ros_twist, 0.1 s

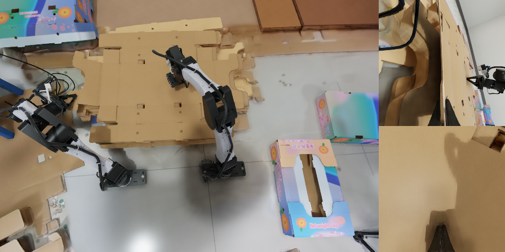R 440 -39 110, 35 15 -93, 39 -92 0, 0. L 360 426 151, 72 -64 -28, -8 -48 87, 4. Camera -151 -29 1017, 36 -6 -93, -8 -100 3

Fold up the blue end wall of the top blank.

right_twist: {linear: {x: -0.003, y: 0.002, z: -0.004}, angular: {x: -0.02, y: 0.02, z: -0.03}}
right_gripper: {position: 0.000}
left_twist: {linear: {x: -0.012, y: -0.076, z: 0.144}, angular: {x: 0.62, y: 0.02, z: 0.07}}
left_gripper: {position: 0.000}
